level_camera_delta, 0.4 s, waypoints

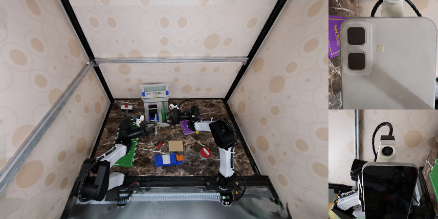R 16 661 484, -98 -8 -16, -10 99 10, 92. L -62 669 416, 91 7 40, 11 -99 -7, 71. Camera 887, 0 76 64, 100 0 0

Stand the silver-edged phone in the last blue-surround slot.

R500500500500500500501 L500492500504500499489
